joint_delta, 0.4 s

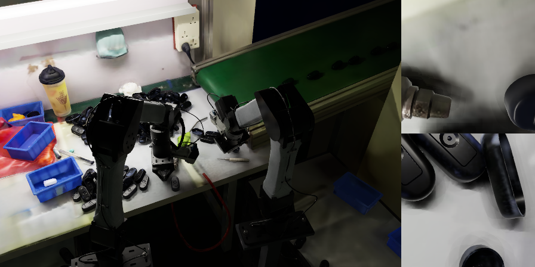R joints 10 91 42 -13 9 -13, 344 -199 24, 49 -8 -87, 28 -93 24, 22. L joints -34 111 72 -52 0 62, 283 42 17, -1 1 -100, -99 11 1, 56. Camera -576 127 935, 73 -18 -66, -24 -97 0

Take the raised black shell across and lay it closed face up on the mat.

R501504489505502504501 L500501499501500500496
